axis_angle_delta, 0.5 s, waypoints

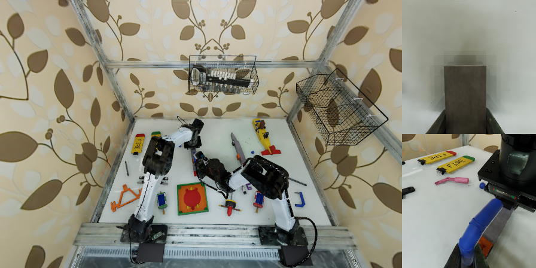R 340 87 62, 64 69 -33, 73 -68 0, 12. L 484 113 19, 32 5 -95, 17 -98 1, 34. Camera -124 31 871, 64 3 -77, 2 -100 -2

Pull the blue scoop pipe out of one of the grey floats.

right position: -2.8 -0.7 0.0; rotation: -0.60 0.31 0.73 0.5; gripper: 0.0
left position: -0.1 0.0 0.1; rotation: 0.28 -0.45 0.85 0.3; gripper: 0.0
